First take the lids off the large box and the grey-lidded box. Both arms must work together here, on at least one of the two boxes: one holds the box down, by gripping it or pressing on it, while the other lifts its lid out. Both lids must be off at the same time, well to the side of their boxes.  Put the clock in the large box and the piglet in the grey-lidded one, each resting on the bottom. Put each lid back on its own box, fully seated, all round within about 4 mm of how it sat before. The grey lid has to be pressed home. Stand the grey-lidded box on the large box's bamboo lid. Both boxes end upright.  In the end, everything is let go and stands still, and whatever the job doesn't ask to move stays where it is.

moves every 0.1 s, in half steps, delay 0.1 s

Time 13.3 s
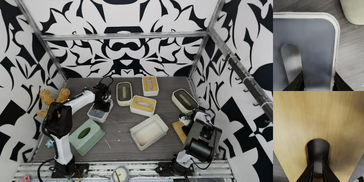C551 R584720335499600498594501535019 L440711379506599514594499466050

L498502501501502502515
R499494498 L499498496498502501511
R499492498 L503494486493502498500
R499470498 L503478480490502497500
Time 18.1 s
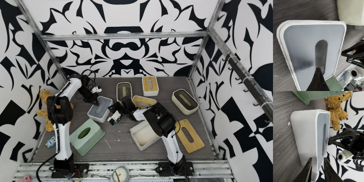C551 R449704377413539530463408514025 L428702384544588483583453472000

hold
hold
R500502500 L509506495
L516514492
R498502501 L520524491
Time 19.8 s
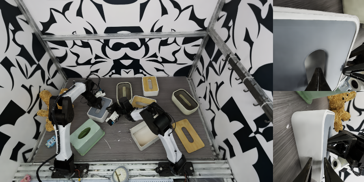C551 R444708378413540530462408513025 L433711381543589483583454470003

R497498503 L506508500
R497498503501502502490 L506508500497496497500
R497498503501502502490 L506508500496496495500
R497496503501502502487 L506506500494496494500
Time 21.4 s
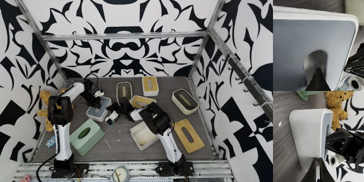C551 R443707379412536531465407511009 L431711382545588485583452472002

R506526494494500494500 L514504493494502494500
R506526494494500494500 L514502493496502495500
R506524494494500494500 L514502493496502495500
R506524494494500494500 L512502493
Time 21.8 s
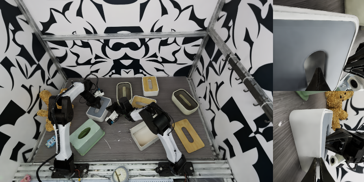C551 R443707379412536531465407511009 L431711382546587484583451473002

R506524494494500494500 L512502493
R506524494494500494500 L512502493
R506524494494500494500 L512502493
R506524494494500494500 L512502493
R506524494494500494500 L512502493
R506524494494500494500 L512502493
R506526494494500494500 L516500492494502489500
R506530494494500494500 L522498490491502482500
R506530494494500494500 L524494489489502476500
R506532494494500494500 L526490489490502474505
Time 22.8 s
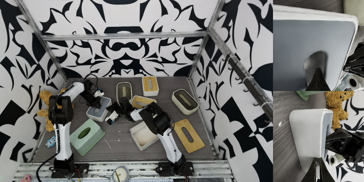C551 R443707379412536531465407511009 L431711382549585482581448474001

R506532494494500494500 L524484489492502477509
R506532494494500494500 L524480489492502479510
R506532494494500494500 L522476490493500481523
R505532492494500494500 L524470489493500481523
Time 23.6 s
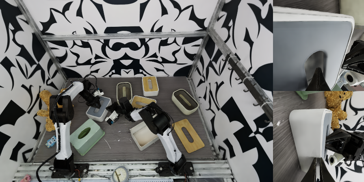C551 R443706380412535532467406509009 L431710383553582479578443474003

R507530491490500491500 L517440489500498494523
R507526489490500491500 L514434491501498502522
R507512489493500492500 L504426492505498513520
R505500490493500492500 L478442499512500534515
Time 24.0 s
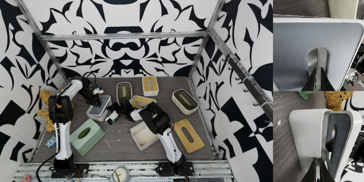C551 R443707380412536532466407510009 L434703383557580479576440475012

R505500490493500492500 L463464505511498536512
R505498490494500494500 L449470512514496533511
R507498489494500494500 L443476514515494529511
R507498489494500496500 L445480513513496525511
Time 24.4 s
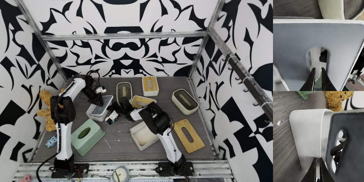C551 R443707380412536531465407511009 L437700381552582477578443473015

R507498489494500496500 L448478515515496524511
R507498489494500496500 L450478516515496522511
R507498491496500495500 L454480514514496521511
R505498492 L462488512512498517511
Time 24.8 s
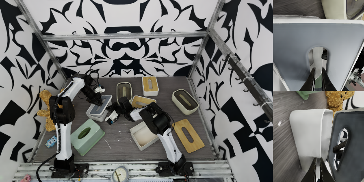C551 R443707379413538531464407512009 L435698382550584479580446473015

R504502494 L475498507507500514511
R503500497 L486510503504500511511
L494514502500502506511
L499512503501502502511
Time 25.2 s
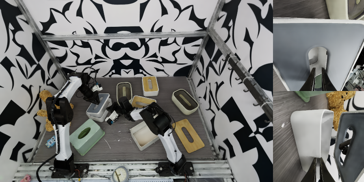C551 R444707378414540531463408513009 L431696383544588483583453472015

L502508499500502500511
L504508499497500499511
L504508499497500499511
L503506497497500499511
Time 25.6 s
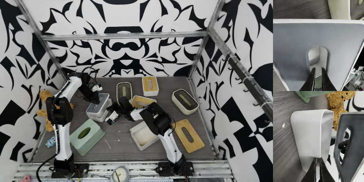C551 R444707378414540531463408514009 L430696383543589484584454471015

L503506497497500499511
L504504499497500499511
L504502499499500498511
L503502501499500498511
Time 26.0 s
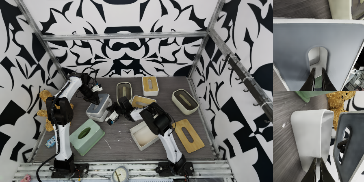C551 R444707378414540531463408513009 L430697383543589483584454472015

R500494500 L495492504503500509511
R498488501 L487482505508500521511
R498478501 L470466511516502532511
R496468501 L457448518523506539511
R497452503 L449436512526506542511
R495436504 L446432505526508544511
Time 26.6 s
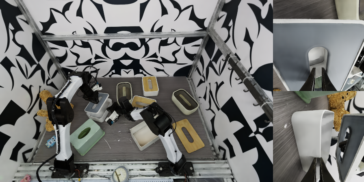C551 R445707378414542530461409515009 L427696385531594488588466468015

R507404502504500505500 L453442470515510535511
R518372502507500508500 L462454448505514526511
R549358493499500496500 L472472410500516517511
R577360483488500485500 L477486385498520511511
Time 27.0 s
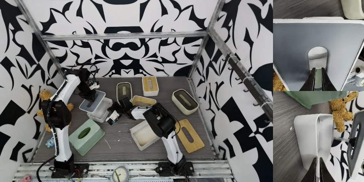C551 R447702375417548527456412520009 L422688381517598493591481462015

R586390456477504472506 L484488374503524509511
R580416433473508465506 L491484386511526507511
R551448388471518462514 L492488395515526505511
R530466359472526459511 L490494397512524504511
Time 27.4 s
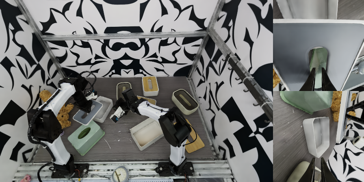C551 R461689366426564522444424532016 L420687358513598488587483454015

R514474344475534460517 L490498395510524505511
R515482348476544462511 L492498395510524505511
R524488360477552461517 L492498403508524505511
R528490366477556461511 L491500412506522504511
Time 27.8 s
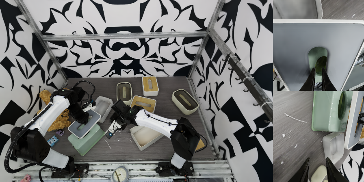C551 R462688336446583515430446547037 L420687339512599490582485445015

R531486369480558463519 L490514442504516505511
R528476373482558468514 L491528463501510504511
R531478374483558472522 L493522486499506504511
R534490371481558471515 L494512502503504503511
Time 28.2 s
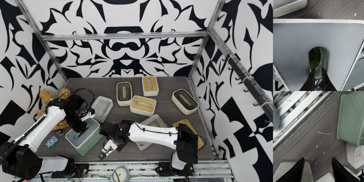C551 R468691310473596512429472564062 L419689328511599489578485439015

R538504369480558469522 L497502510506504504511
R537508367478558468515 L496500508506504504511
R527512388480552475516 L495500504503504503511
R517514407483546483508 L493500505503504503511
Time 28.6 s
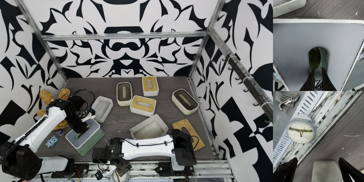C551 R478695284500600506441495581091 L419690328510599490578486439015

R499522443488534496500 L494500502503502503511
R485532469491524505500 L496500501503502501511
R476526487493516509500 L498500501503502501511
R466512493495510515500 L498500501500500500511
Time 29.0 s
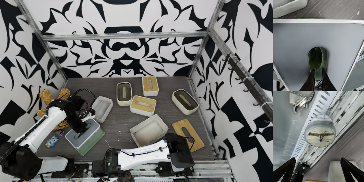C551 R483699278509600503450502587094 L419690329509599491577488438015

R455496493496508518500 L500500500500500500511
R457492494496506518500 L500500500500500500511
R460492495497504516500 L502500499500500500511
R462492495497504516500 L500500500500500500511
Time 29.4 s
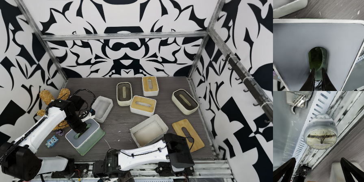C551 R482701278508600502453502588094 L419690329509599492577488437015

R466492495497504514500 L500500500500500500511
R473492497497502510500 L500500500500500500511
R480490499498502507500 L500500500500500500511
R487492498 L500500500500500500511
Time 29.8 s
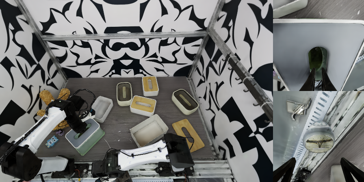C551 R479701277504600501454501589094 L419690329509599492577488437015

R496496499 L500500500500500500511
L500500500500500500511
L500500500500500500511
L500500500500500500511
R502516499 L500518500500500500511
R502530499 L500536500500500500511
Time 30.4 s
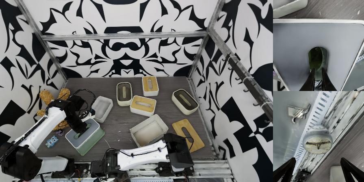C551 R477700277502600501454500589094 L419690329509599492577488437015

R502548499 L500540500500500500511
R506562500 L502532506502500499511
R506566500 L503518509504500499496
R503562501 L503512509
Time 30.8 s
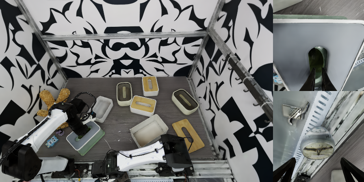C551 R478706277503600501454501589094 L418696328508599490577487437015

R500554500 L502502506
R500548500 L501496504
R500534500 L501474502
R503522501 L501452502
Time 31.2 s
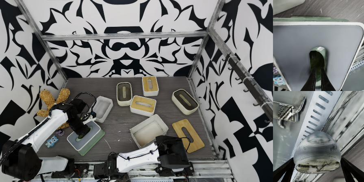C551 R477714277503600501454501589094 L418696328508599491577488437012

R504514501 L493434505502494499500
R509512501 L482428504499486498500
R511512502 L451452505499454498507
R513512502 L420472508501424496507
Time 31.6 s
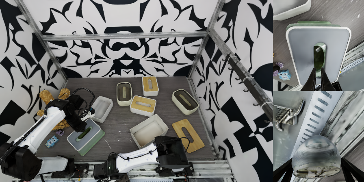C551 R477714277502600501454500589094 L417688331510599495579489440013

R511508502 L396490506504398494509
R507504502 L384498504508384493506
L383504494512376491508
L381506490514374493506
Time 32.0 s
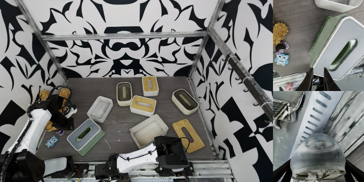C551 R478715277503600501454501589094 L399686331511599504599490488025

L384506478517374494508
L383504472518374498506
L389506457519374500508
L392504448520372501506
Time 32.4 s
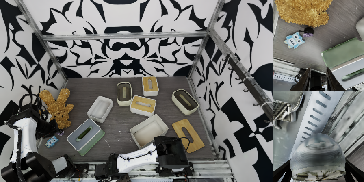C551 R478716277503600501454501589094 L379687325504599516584488552035

L397504433518372504508
L400504424519372506506
L410504409516372509508
L416504398515370512506
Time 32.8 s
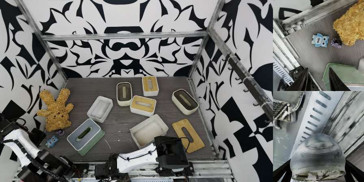C551 R478716277503600501454501589094 L362689310486597521525483595046

L430502389514370514508
L440504381512370515506
L456506390508380516507
L466508402505390515500
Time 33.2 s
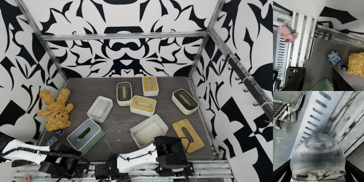C551 R478716277503600501454501589094 L354690292470595511462477590056

L477520406502424512500
L482532402502450510500
L484552408501474508500
L483564425501496508500
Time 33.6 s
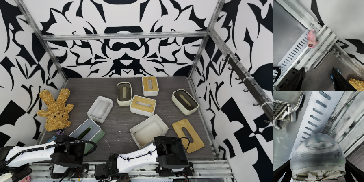C551 R478716277503600501454501589094 L354696276466594499432476569058

L472558459499508509500
L461548480497512510500
L459524493498512511500
L466508495498508511500
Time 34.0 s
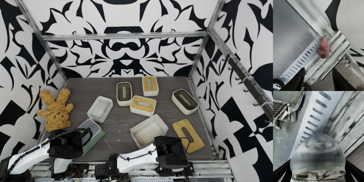C551 R478716277503600501454501589094 L353706271467595500432477569058

L473494497498504511500
L480494499499504509500
L485496499500502506500
L487496500
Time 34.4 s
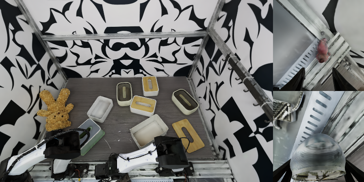C551 R478716277503600501454501589094 L351706271465594500434475571058

L489498500
L494498500
hold
hold
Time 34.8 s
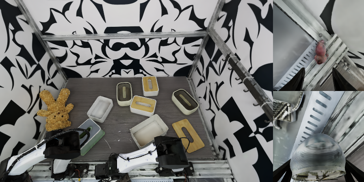C551 R478716277503600501454501589094 L350706271463593500435474571058

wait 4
L499502503494500502500
L496502506489500504500
L493506509477498506506
L492508507467494510506
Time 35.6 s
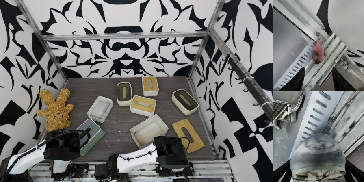C551 R478716277503600501454501589094 L349706273462592500438474574059

L491508499466490512506
L491504488466486512500
L484514478476484511500
L478524474484484508500
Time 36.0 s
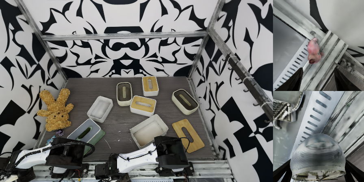C551 R478716277503600501454501589094 L348708276458590487441484579066

L473538472489486506500
L467540474492490507500
L468538476494490506500
L468532476495492508500
